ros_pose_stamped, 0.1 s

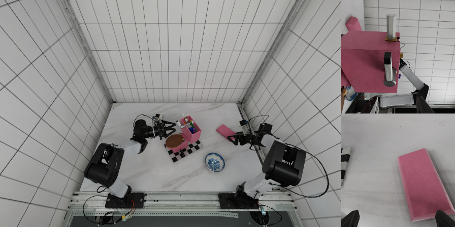R 358 -357 86, 58 51 -63, 46 -85 -27, 92. L 323 44 235, 23 -97 3, 4 4 100, 46. Camera -119 57 882, 64 1 -76, 0 -100 0
right_pose: {position: {x: 0.3584, y: -0.3566, z: 0.0858}, orientation: {x: -0.888, y: -0.166, z: -0.369, w: 0.220}}
right_gripper: {position: 0.0924}
left_pose: {position: {x: 0.3233, y: 0.0438, z: 0.2354}, orientation: {x: 0.689, y: 0.099, z: 0.064, w: 0.715}}
left_gripper: {position: 0.0458}

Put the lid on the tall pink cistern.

right_pose: {position: {x: 0.3768, y: -0.3716, z: 0.0788}, orientation: {x: -0.839, y: -0.249, z: -0.448, w: 0.184}}
right_gripper: {position: 0.0932}
left_pose: {position: {x: 0.3233, y: 0.0438, z: 0.2355}, orientation: {x: 0.689, y: 0.099, z: 0.065, w: 0.715}}
left_gripper: {position: 0.0464}
